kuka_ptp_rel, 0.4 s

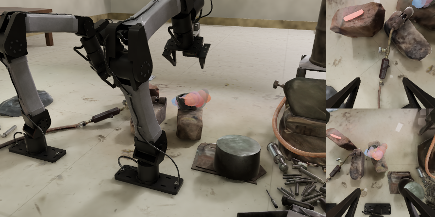R joints -10 70 92 -82 -5 -9, 258 -241 299, 50 0 -87, 0 -100 0, 92. L joints -20 80 75 -60 3 19, 303 96 187, 36 -17 -91, -62 -78 -10, 91. Camera -675 -532 549, 85 35 -39, 38 -93 0

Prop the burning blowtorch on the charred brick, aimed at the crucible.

R: GRIP(92.0)
L: PTP_REL {A1 1.70, A2 -0.05, A3 3.96, A4 -2.77, A5 2.47, A6 -1.48}
L: GRIP(91.6)
